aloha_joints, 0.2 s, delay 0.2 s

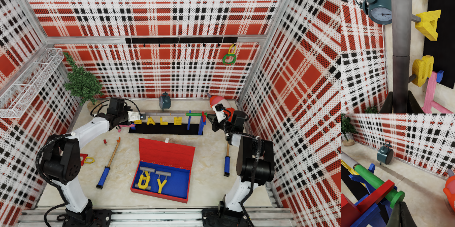R joints -13 104 53 27 -48 -18, 472 -283 152, 76 59 -27, 62 -79 0, 0. L joints -17 106 77 -13 0 81, 497 159 150, 72 -21 -66, -67 3 -74, 18. Camera -124 -61 882, 65 -1 -76, -1 -100 0
[-0.290, 1.858, 1.351, -0.224, -0.003, 1.415, 0.20, -0.225, 1.821, 0.930, 0.468, -0.841, -0.315, 0.00]

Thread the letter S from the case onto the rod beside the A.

[-0.300, 1.886, 1.388, -0.230, 0.008, 1.407, 0.15, -0.225, 1.821, 0.930, 0.468, -0.842, -0.315, 0.00]
